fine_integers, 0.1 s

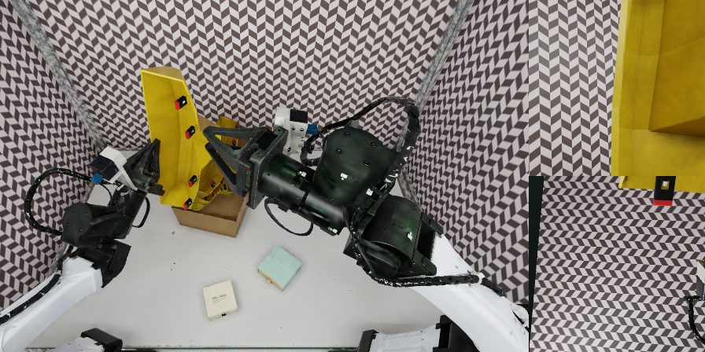R 177 9 591, 53 84 11, 5 10 -99, 24. L 324 164 441, 76 -41 51, -44 -89 -5, 3. Camera -117 -60 870, 64 1 -77, 0 -100 0
17658,881,59117,-14147,4139,-4463,2424,32357,16376,44132,13382,-3826,23932,285

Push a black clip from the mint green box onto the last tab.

17913,1183,58529,-14356,4279,-4522,2354,35219,16300,42268,16037,-3951,22228,0
